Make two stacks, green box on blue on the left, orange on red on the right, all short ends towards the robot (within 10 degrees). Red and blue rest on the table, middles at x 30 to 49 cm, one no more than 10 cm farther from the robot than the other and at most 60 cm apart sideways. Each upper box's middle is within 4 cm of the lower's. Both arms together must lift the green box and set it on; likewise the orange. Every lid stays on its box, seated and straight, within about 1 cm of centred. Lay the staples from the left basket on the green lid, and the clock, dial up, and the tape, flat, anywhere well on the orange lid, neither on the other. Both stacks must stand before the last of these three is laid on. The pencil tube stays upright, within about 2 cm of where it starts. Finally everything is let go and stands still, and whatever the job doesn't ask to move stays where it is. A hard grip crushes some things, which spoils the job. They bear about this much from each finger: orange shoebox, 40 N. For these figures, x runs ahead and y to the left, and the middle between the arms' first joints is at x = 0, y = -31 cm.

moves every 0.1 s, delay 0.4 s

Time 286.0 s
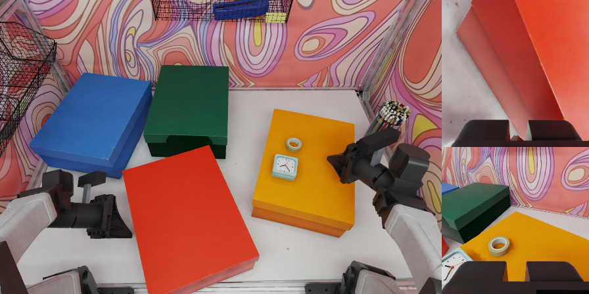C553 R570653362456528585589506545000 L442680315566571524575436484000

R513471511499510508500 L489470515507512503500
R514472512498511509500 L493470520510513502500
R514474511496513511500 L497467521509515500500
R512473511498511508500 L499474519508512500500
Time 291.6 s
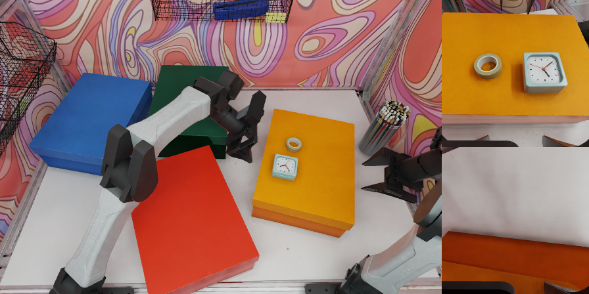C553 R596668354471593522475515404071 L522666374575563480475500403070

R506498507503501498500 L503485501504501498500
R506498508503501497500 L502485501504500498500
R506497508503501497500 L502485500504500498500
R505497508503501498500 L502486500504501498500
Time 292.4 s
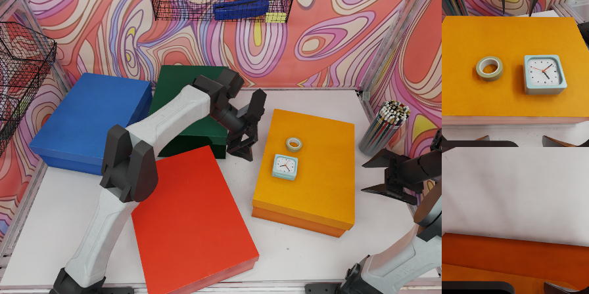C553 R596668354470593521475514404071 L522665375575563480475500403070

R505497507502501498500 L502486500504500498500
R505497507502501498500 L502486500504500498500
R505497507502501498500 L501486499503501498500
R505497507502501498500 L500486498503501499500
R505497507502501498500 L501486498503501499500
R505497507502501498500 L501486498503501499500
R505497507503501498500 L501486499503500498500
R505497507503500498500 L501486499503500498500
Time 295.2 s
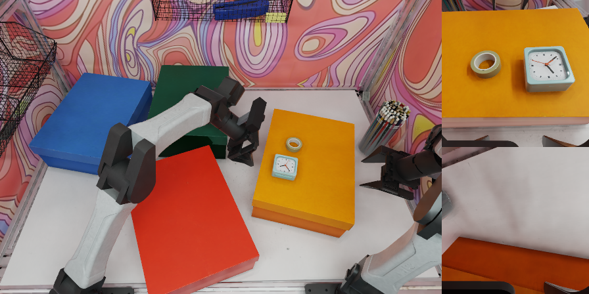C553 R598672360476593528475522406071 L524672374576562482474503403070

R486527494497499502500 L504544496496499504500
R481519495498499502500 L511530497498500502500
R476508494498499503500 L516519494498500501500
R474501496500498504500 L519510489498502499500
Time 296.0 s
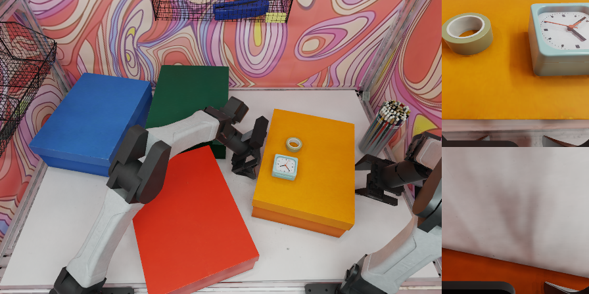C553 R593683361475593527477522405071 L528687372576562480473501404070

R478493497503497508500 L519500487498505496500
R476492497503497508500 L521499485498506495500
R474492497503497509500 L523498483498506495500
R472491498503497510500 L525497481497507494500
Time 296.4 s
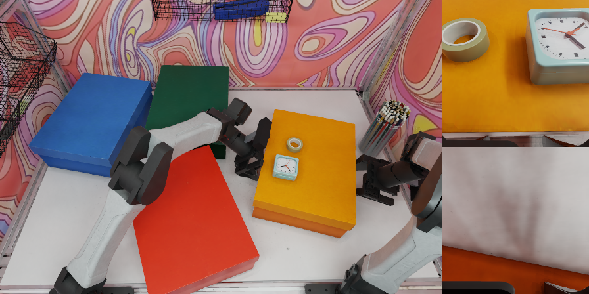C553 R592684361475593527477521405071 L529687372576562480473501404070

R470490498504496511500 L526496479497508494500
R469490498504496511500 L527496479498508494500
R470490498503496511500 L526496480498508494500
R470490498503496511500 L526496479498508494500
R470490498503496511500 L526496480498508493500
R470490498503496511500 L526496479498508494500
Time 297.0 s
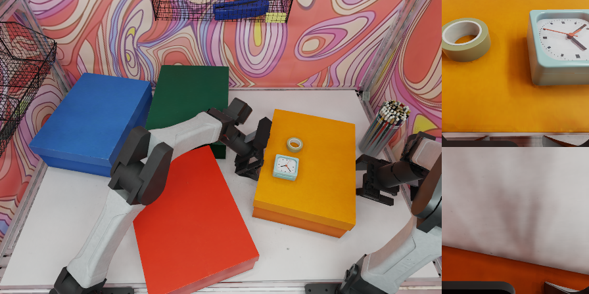C553 R592684361475593527477522405071 L529687372576562480474500403070

R470490498503496511500 L526496479498508494500
R470490498503496511500 L526496479498509494500
R470490498503497511500 L526496480498509493500
R470490498503497511500 L526496480498509493500
R470490498503496511500 L526496479498509493500
R470495492501497512500 L527491479499509493500
R470500487498498513500 L528487479499509493500
R470493496498498514500 L528476473500510491500
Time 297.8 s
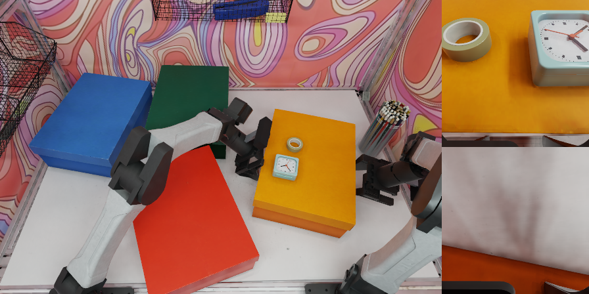C553 R592684361475593527477522405071 L529687372576562480475500403070

R471486506499497515500 L529466467501511489500
R472472507502497514500 L528455463501511488500
R472459507508497513500 L527443460501512487500
R473461509510497512500 L528444462500512486500
R474451505511497512500 L527433460500512485500
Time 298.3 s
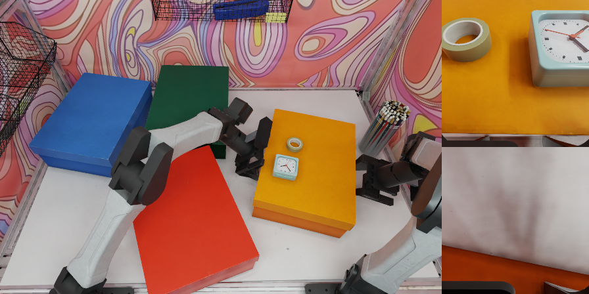C553 R592683360475593525476519405071 L529687372576562480475500403070

R474456506511497512500 L528438461500512486500
R475463507511497512500 L528445462499513486500
R475457503511498512500 L527440459499513486500
R475461503509498513500 L527445459498513487500
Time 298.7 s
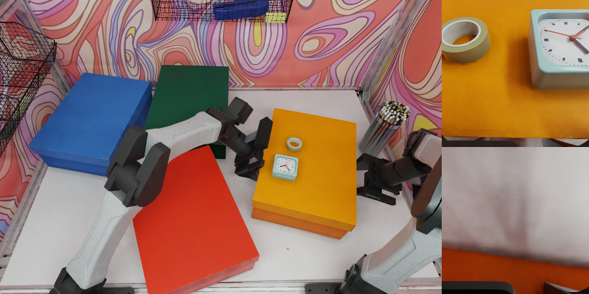C553 R591678359474594522476516404071 L528682370575563482475501403070

R474448501511498513500 L529426459501513484500
R475455506511498512500 L530428463502513483500
R476462507512498512500 L530434465502513484500
R477471510511498513500 L531443467502513484500
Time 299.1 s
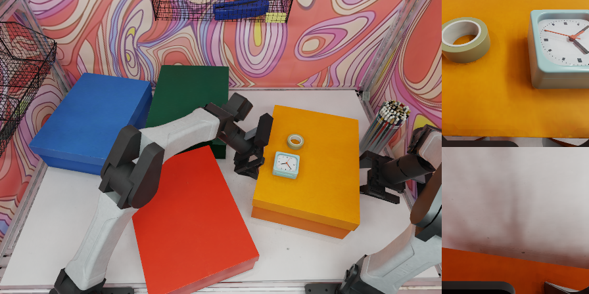C553 R590673356473594522477516404071 L528678367575564481475499403070

R473460503510498514500 L532430463502513483500
R473460503510498514500 L532431464502513483500
R474463507511498513500 L532432466503513483500
R476470510511498513500 L533435470504513482500
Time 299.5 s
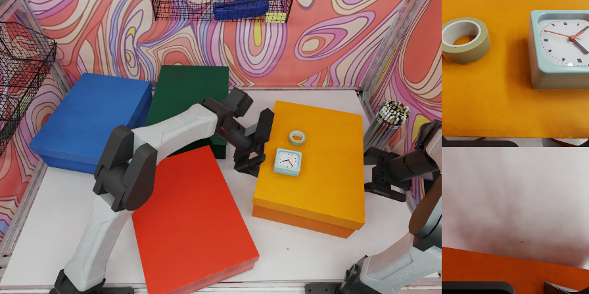C553 R590669356474594524477518404071 L527673366575563481475501403070

R475474509510498514500 L532440469503513483500
R474475509509498514500 L532444468502514483500
R474475508509498514500 L532444468502514483500
R474475509510498514500 L532444469502514483500
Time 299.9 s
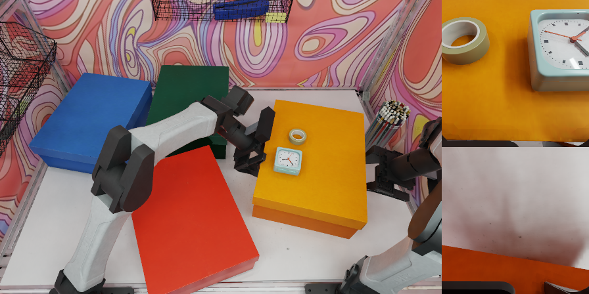C553 R590665354475594524477518404071 L527670365575563482476501403070

R473459504510498514500 L530429463502514483500
R472459503510498514500 L530429463502514483500
R474461507511498513500 L532432465503513482500
R475469510511498513500 L533436469504513481500
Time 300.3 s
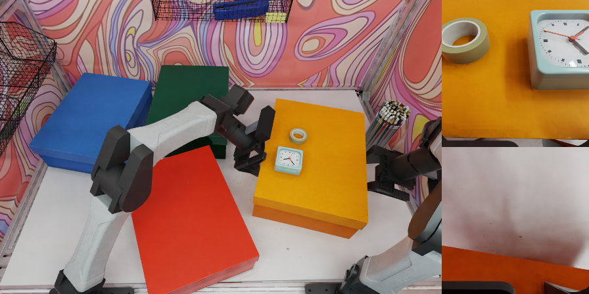C553 R589665354474594523477517404071 L527669365575564481476500403070

R475474509510498514500 L532442468503513482500
R473459503510498514500 L530430462503514483500
R472459503510498514500 L530431462503514483500
R473463506511498514500 L531432465503514482500
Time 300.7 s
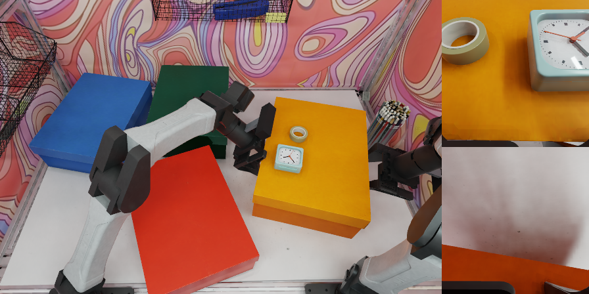C553 R589661353474594523477518404071 L527666364575564481476500403070

R475470509511499513500 L531435468504514481500
R474474508510499514500 L530441466503514482500
R473475507510498515500 L530443466502514482500
R473475507510498515500 L530444466502514482500
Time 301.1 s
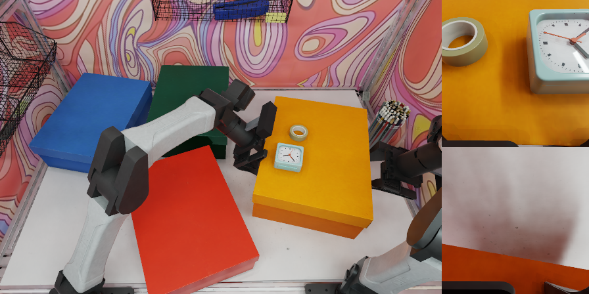C553 R589657352475594524478518404071 L527662363575564481476500403070

R473475507510498515500 L530444466502514482500
R473475507509498515500 L530444466502514482500
R473475507509498514500 L530444466502514482500
R473475507509498514500 L530445466502514482500
R473475507509498514500 L530445466502514482500
R470459502510498515500 L528429459502514482500
R470459502510498515500 L528429459502514482500
R472463505511498514500 L529431462503514482500
R474470509511499514500 L531435466503514481500
R473474508510499515500 L530441465502514482500
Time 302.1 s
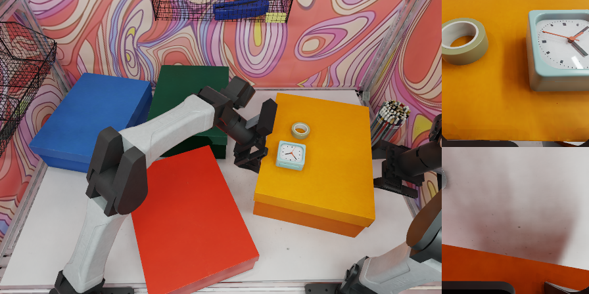C553 R589656352474594523477517404071 L527662362574564481476500403070

R472475507509498515500 L530445465502514482500
R472475507509498515500 L530445465502514482500
R472475507510498515500 L530445465502514482500
R472475507510498515500 L530445465502514482500
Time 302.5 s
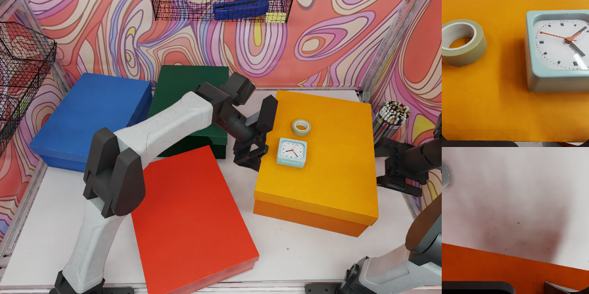C553 R589653351475594524478519404071 L526658362575564482476501403070

R472475507509498515500 L530445465502514482500
R469458502510498516500 L528430458502515482500
R469458502510498516500 L528430458502515482500
R471463506511498515500 L530431461503514481500
R472471509511499515500 L530436464503514481500
R472474508510499515500 L530441463502514482500
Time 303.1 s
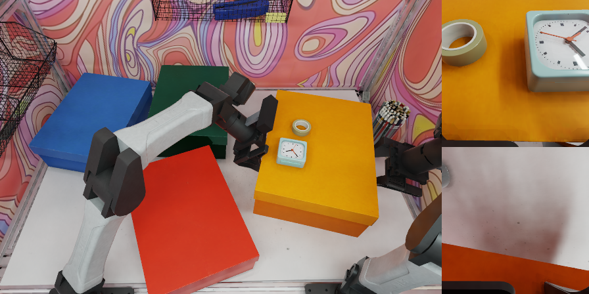C553 R588652350474594523478517404071 L526658361574564481476499403070

R471474507510499515500 L530444464502515482500
R471474507510498515500 L530446464502515482500
R461464504510497517500 L526442455500515482500
R461464505510497517500 L526443455500515482500
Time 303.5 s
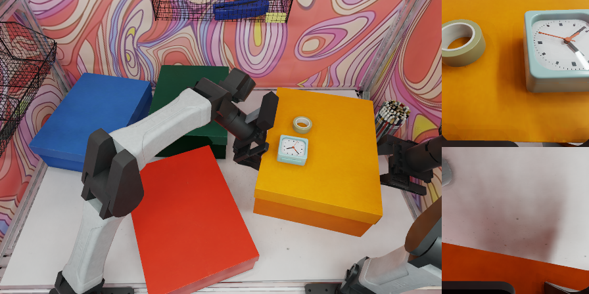C553 R588649350474594524478518404071 L526654360575564482476500403070

R462466505511497517500 L526444456500515482500
R462470506510497517500 L526449457500515483500
R452462503510495520500 L522451449498515484500
R445456502510494521500 L520452445497515484500
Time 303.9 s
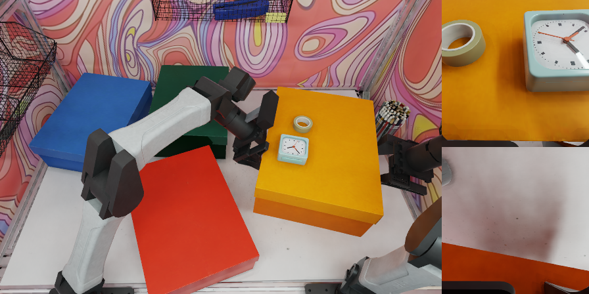C553 R588647349475594524478518404071 L526652360575563482476501403070

R448458503510494520500 L522453447497515484500
R453463506511496520500 L527453452498516483500
R444469502509493522500 L516455451497513482500
R432472496506491523500 L502456449497510483500
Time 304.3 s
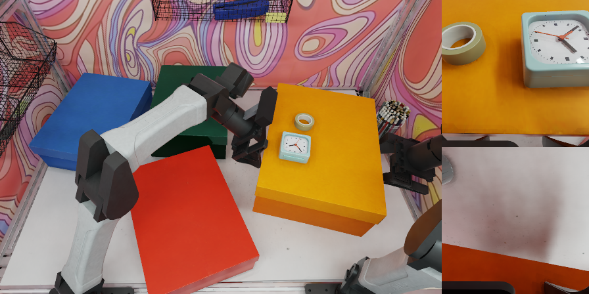C553 R586644348474594523479518404071 L523649358575564483477501403070

R431472494506491523500 L500454449497510483500
R429474494506491523500 L497451451498508482500
R428477494506490523500 L495455451499507481500
R432479494504491524500 L500460455499509483500
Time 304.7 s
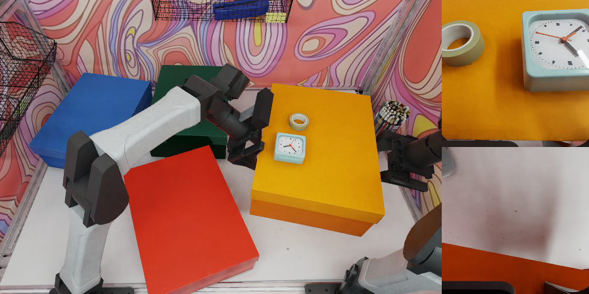C553 R582643348474594522483518403071 L519649355575565486481501402070

R431480492503490524500 L498463456499508484500
R428480490502489524500 L495466458500507484500
R431480489502490525500 L499468460500508484500
R430479487501490525500 L498467462501508484500
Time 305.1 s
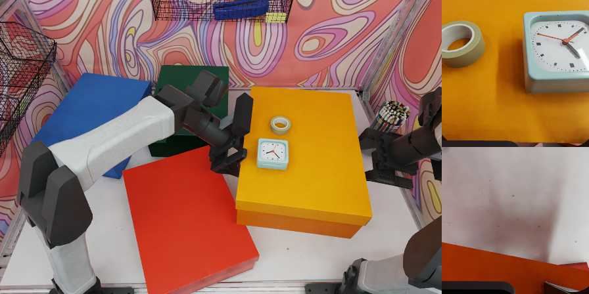C553 R571641347473594521491519402071 L508645349577564493489501401070

R428479486501489524500 L495469463501507483500
R432479485500489524500 L499470465501508484500
R431481483498489524500 L497470465501507484500
R429482482497488524500 L495472465501506485500
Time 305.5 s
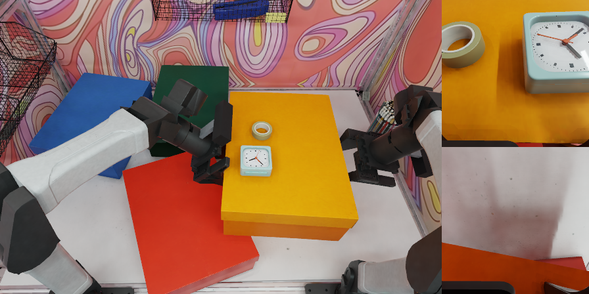C553 R561642346471594519499519402071 L498646343577564499497501400070

R432482481496489524500 L498473467501507485500
R431480481495488524500 L497474468501506485500
R428479481495487524500 L493477466500506486500
R431478482494488524500 L495478469500506487500
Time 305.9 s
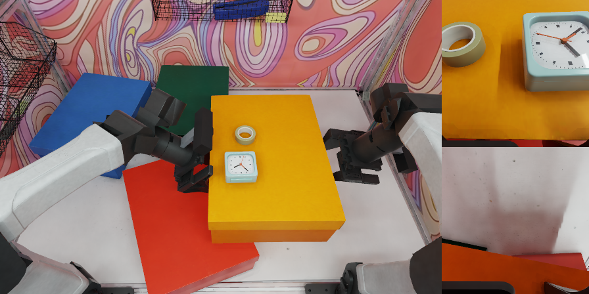C553 R552642346470594517506520402071 L490646338577564505505502400070

R428477481494487524500 L494478469501506486500
R425474480494486524500 L491479469501505486500
R434472480494488524500 L498479474502507487500
R445470481494490524500 L508477480503509486500
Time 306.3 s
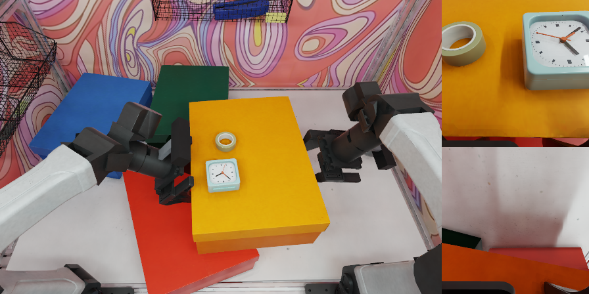C553 R542643345469594515513520403071 L480646332576564511513502401070

R441471480494489523500 L506479479503509486500
R428472477493486523500 L495481473503507486500
R433473477493487523500 L500480476503508486500
R445471477493489523500 L510478481503511485500
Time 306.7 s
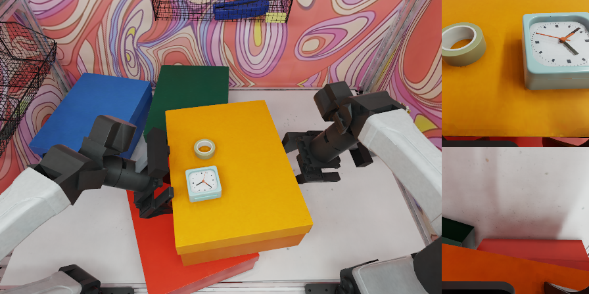C553 R533643344468594512520519404071 L473645327575564516519501402070

R443471475492489522500 L508480481503511485500
R431472472491486522500 L498482475503508485500
R435472472491487523500 L503482477503509486500
R438472471491487522500 L506481479504509485500
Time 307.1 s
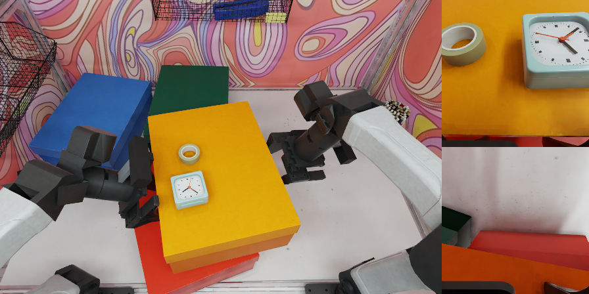C553 R525644344467594510526519405071 L466646323574564521526502403070

R439471470490487522500 L506482481504509485500
R441471470490488522500 L508483482504510485500
R443471470490488522500 L511482484505510484500
R445470469490488522500 L513483486505511484500
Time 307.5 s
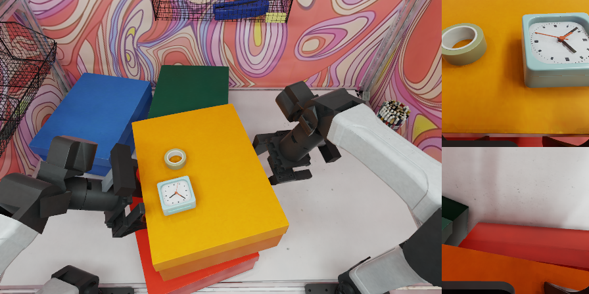C553 R517645343467594508531519407071 L459646319573563525531501405070

R445471468489488522500 L512483485505511484500
R449474467488489521500 L516483488505511484500
R454475467488490521500 L519483490506512484500
R456476467488490521500 L521482491506512484500
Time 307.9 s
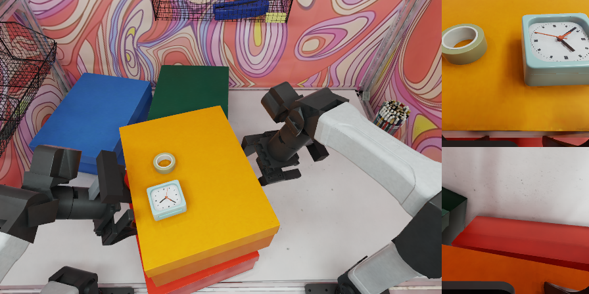C553 R510646342467594506536519408071 L454647315572563529536501407070

R456477465487490520500 L521482491506512484500
R457480464486490520500 L521482491505512483500
R457481463485490520500 L521483491505512483500
R459479463486491520500 L522482493506513484500
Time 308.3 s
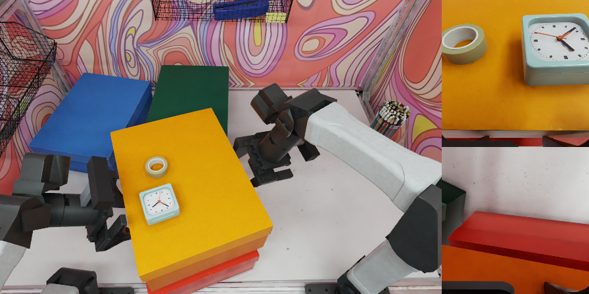C553 R507647342467594506538519409071 L451648313572563531538501408070

R461478463486491520500 L523481493506513484500
R462478463486491520500 L524480493506513484500
R462478463485491520500 L525479493506513483500
R463478463485491519500 L525479493506513483500
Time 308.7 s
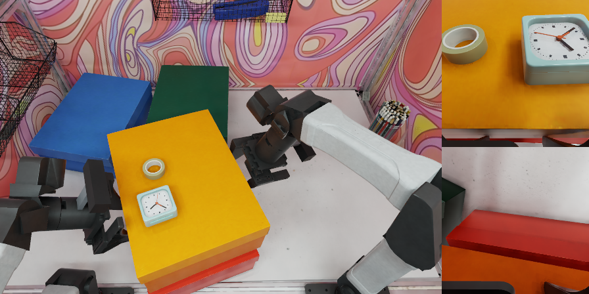C553 R505649342467594505539518410071 L450649313572562531539501408070

R463478463485491520500 L525479493505513483500
R463477463485491520500 L525480493505513484500
R463477463485491520500 L525480493506513484500
R463477463486491520500 L525479493506513484500
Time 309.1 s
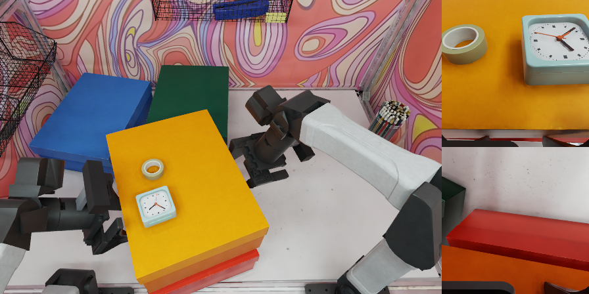C553 R505649342467594505539519410071 L450649313572562532539501408070

R464479462485491519500 L525481496506513484500
R465481460484491519500 L524482498506513485500
R465485460485491519500 L524487498506513485500
R466489461485491519500 L524491497507513485500
R466493460485491519500 L524494497507513485500
R466493460485491519500 L524495496506512485500
R467493460485491519500 L523494496506512485500
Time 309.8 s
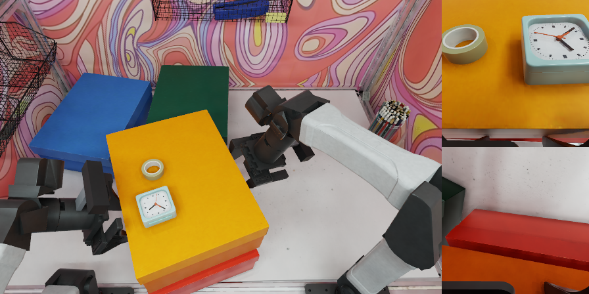C553 R505649342467594505539519410071 L450649313572562532539501408070

R467494460485491518500 L523493496506512485500
R479496469488494514500 L517491496504509488500
R490499477490496510500 L512489497504507490500
R494501480491497508500 L511486498504506490500
